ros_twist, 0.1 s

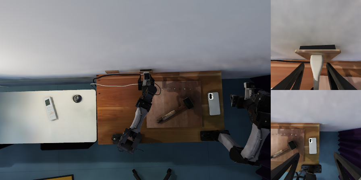R 272 -354 309, 45 -1 -89, 0 -100 1, 92. L 425 168 122, 85 1 -53, 0 -100 -1, 58. Camera 271 238 1450, 5 0 -100, -4 -100 0

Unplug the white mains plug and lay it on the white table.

right_twist: {linear: {x: 0.000, y: 0.000, z: 0.000}, angular: {x: 0.00, y: 0.00, z: 0.00}}
right_gripper: {position: 0.092}
left_twist: {linear: {x: 0.003, y: -0.003, z: 0.016}, angular: {x: -0.02, y: -0.05, z: 0.00}}
left_gripper: {position: 0.058}
